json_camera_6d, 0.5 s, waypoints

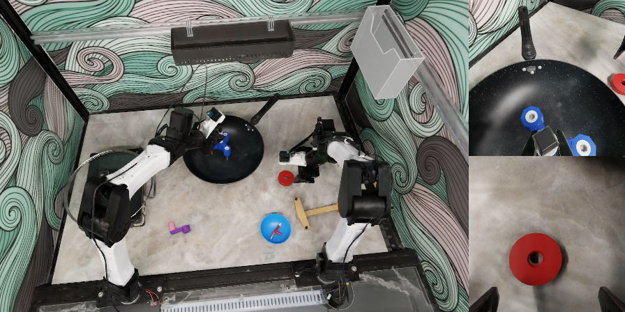R 222 50 1023, -42 37 83, 4 -91 42, 84. L -49 -68 965, 69 -15 71, 60 67 -44, 14. Camera 968, -3 -52 -86
{"right": {"position": [0.222, 0.050, 1.023], "rotation": [-0.907, -0.209, -0.366, 0.038, -0.905, 0.423], "gripper": 0.084}, "left": {"position": [-0.049, -0.068, 0.965], "rotation": [0.409, -0.730, -0.548, 0.598, 0.668, -0.443], "gripper": 0.014}}

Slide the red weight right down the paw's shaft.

{"right": {"position": [0.220, 0.063, 1.022], "rotation": [-0.882, -0.289, -0.371, 0.068, -0.860, 0.506], "gripper": 0.085}, "left": {"position": [-0.048, -0.074, 0.973], "rotation": [0.392, -0.692, -0.606, 0.584, 0.696, -0.418], "gripper": 0.000}}
